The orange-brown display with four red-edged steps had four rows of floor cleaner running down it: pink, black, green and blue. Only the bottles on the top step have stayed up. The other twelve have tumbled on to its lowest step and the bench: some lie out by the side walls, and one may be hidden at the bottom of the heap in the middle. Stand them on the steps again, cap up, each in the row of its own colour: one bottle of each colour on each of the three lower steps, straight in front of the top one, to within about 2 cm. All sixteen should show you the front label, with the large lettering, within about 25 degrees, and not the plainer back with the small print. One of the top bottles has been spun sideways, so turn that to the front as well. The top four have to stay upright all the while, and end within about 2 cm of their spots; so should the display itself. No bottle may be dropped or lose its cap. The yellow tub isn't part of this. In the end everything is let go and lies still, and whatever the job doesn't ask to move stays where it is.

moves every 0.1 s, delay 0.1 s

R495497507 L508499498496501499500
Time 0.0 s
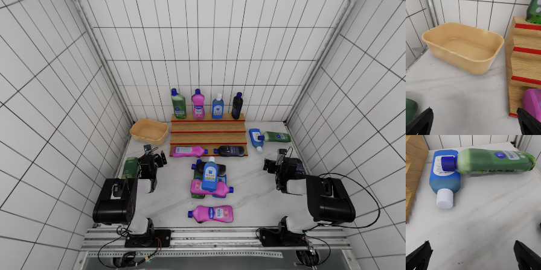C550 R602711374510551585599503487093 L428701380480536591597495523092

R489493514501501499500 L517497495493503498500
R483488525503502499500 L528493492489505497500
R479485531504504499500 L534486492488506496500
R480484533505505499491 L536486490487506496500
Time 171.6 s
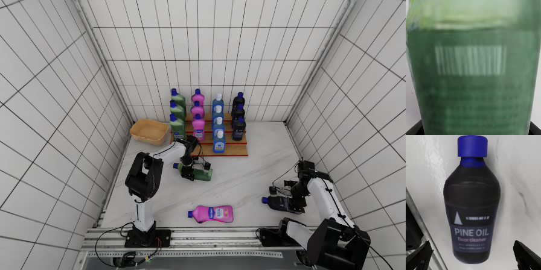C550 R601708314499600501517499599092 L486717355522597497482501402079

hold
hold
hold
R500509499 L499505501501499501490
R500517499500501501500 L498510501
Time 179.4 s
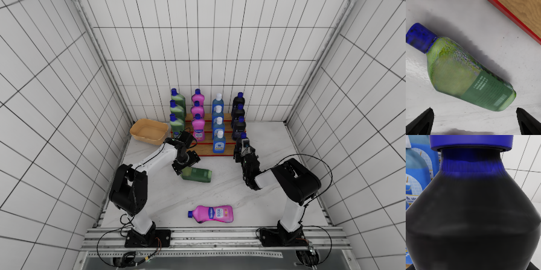C550 R555695389500516599600491502069 L482703356516598513580479556091

R497460505517500509490 L495512499496469501500
R497461505516500509490 L494513499496469501500
R497463504515500508490 L494513499496469501500
R498468502513500507490 L495513499496469501500
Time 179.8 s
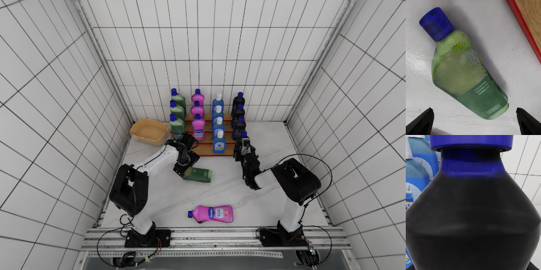C550 R555692390500512599600493501069 L482705356514598514563480575091

R499475501511500506490 L494514499496470501500
R500480500509500505490 L494515498496471501500
R500484500507500504490 L493516498496473502500
R500489500505500502490 L494516497496476502500
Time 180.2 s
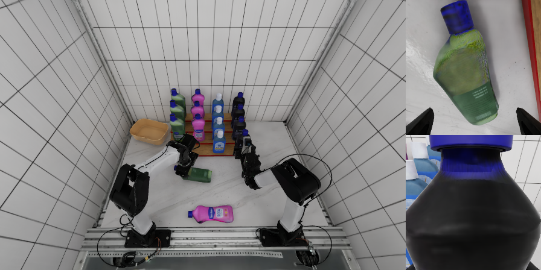C550 R554687391500503600600498500069 L482706356512598516537481591091

R500495500 L494515497496480502500
L493516497496483503500
L493515497496488504500
R499503500 L493514496496493504500
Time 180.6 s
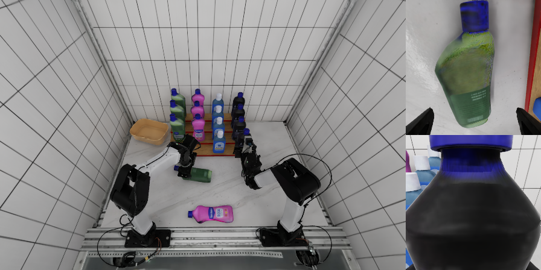C550 R554685391500500600600500500069 L482707357511598517520481596091

R499503500 L494514496496496505500
R500502500 L494515496496498505500
L494514496496499505500
L494515496496499505500
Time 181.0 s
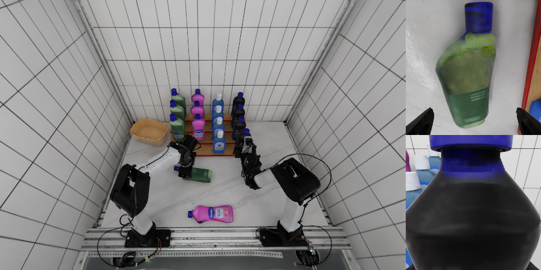C550 R554685391500500600600500500069 L482707357510598517518481597091

L495513496497500504500
L496509496498500503500
L497505497
hold
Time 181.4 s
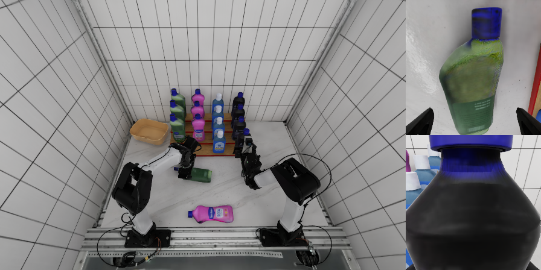C550 R554685391500500600600499500069 L481710356507599515518484597091

hold
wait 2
R500502504 L501508501497500501500
R500501508 L502517502495499502500
R501505517 L502526503492499504500
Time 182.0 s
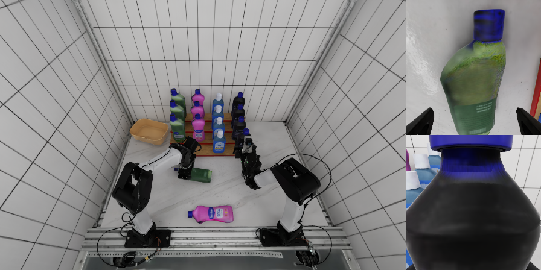C550 R554685391500501600600499500069 L480713355505599512518487598091

R501510525 L503528505492498504500
R502521529500501500490 L504524507494499503500
R503528530 L504521507495499502500
R503529523 L502516504495499502500
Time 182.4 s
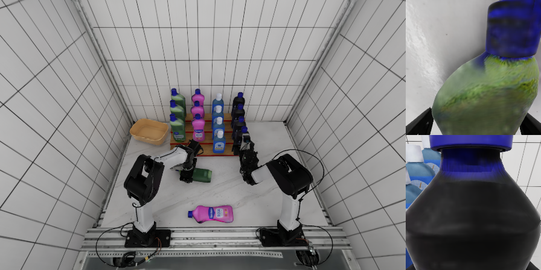C550 R554692399501503600600498499069 L480724356499600503518498598091

R502525518504500501490 L502510504496499501500
R502512510506500502490 L502502503
R502502505507500503490 L502501503
R502507501502500501490 L502500503500499499474
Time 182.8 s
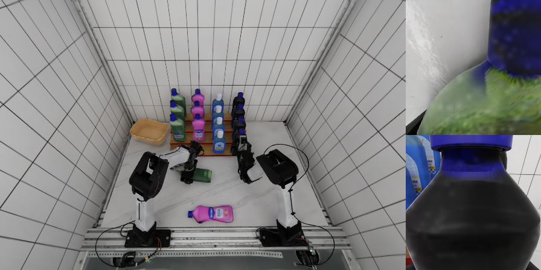C550 R554701404501502600600498499069 L480727356498600500518501598091

R503513499498500499490 L502500503500499499474
R503520498495500497490 L502501502499499500484
R504527498492500496490 L502501502499499499485
R504531497491500496524 L502495503499499499485
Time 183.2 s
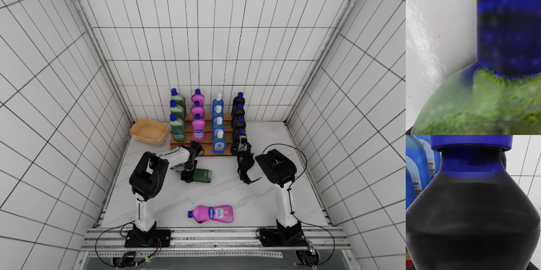C550 R554701404501501600600498499069 L480726356497600500518501598080

R504534496490500495524 L503489504500499499485
R505537496488500495517 L504479505501499499490
R505545495485500493500 L505469506503499498490
R505544491485500493500 L504455508504499498490
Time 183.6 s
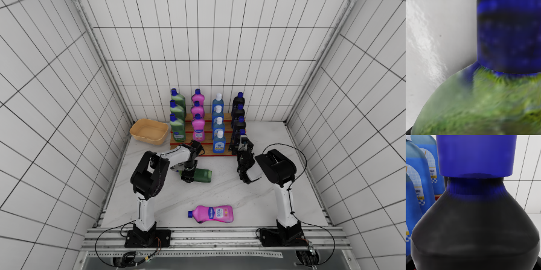C550 R554698404501497600600500499092 L480726356496600497517503598080

R505541487485500494500 L505444509506500497490
R504535479485500494500 L505435509510504496490
R505528471486500495500 L505431506513507495490
R503515465488500497500 L505430503518513495490
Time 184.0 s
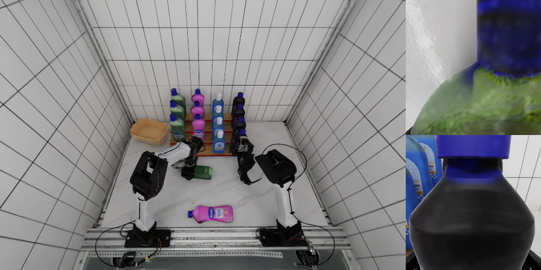C550 R555701401501501600600498499092 L481717357496600499518501598080

R501504463491500499500 L506431503521518495490
R502503463491501499500 L508437504523522495490
R504507464491502499500 L506446503524523496490
R503509464490498499500 L505453503524523497490
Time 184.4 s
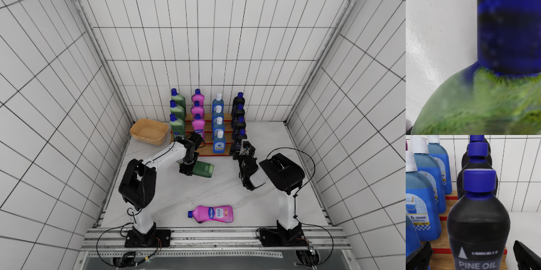C550 R553693392499498600600500501092 L482705357500599512531488594080

R500508464489494498500 L506455505525524497490
R493507466490486497500 L509452508527524496490
R485508469489479496500 L510449511529524495490
R478517472488474494500 L511447511531524495490
